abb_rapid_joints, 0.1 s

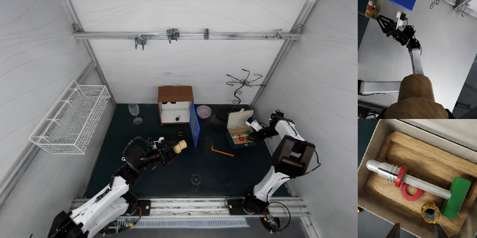R joints -26 107 82 -57 -24 -57, 371 -407 99, 30 30 -90, 56 -82 -9, 37. L joints -33 46 24 26 36 -114, 197 64 284, 37 -93 5, 34 19 92, 54. Camera -130 65 883, 64 -1 -77, -1 -100 1
T_ROB_R: MoveAbsJ [-25.7,106.8,82.4,-57.4,-24.1,-56.9], vmax, fine, tool0;
T_ROB_R: g_MoveTo 36.8;
T_ROB_L: MoveAbsJ [-33.0,46.2,24.0,25.5,35.8,-114.5], vmax, fine, tool0;
T_ROB_L: g_MoveTo 53.7;

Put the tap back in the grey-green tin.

T_ROB_R: MoveAbsJ [-25.8,106.2,82.9,-51.3,-25.6,-56.3], vmax, fine, tool0;
T_ROB_R: g_MoveTo 37.6;
T_ROB_L: g_MoveTo 12.7;
